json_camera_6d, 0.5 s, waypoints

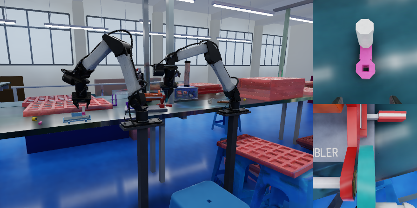R 67 -46 1230, -7 85 53, 99 -2 16, 10. L -436 17 1158, -17 75 63, 96 -2 29, 44. Camera 288, 0 -98 -18
{"right": {"position": [0.067, -0.046, 1.230], "rotation": [-0.140, -0.534, 0.834, 0.988, -0.016, 0.156], "gripper": 0.010}, "left": {"position": [-0.436, 0.017, 1.158], "rotation": [-0.232, -0.656, 0.718, 0.958, -0.023, 0.287], "gripper": 0.044}}

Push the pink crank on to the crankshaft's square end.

{"right": {"position": [0.067, -0.046, 1.230], "rotation": [-0.139, -0.534, 0.834, 0.988, -0.015, 0.155], "gripper": 0.000}, "left": {"position": [-0.444, 0.054, 1.191], "rotation": [-0.241, -0.675, 0.697, 0.959, -0.054, 0.279], "gripper": 0.051}}
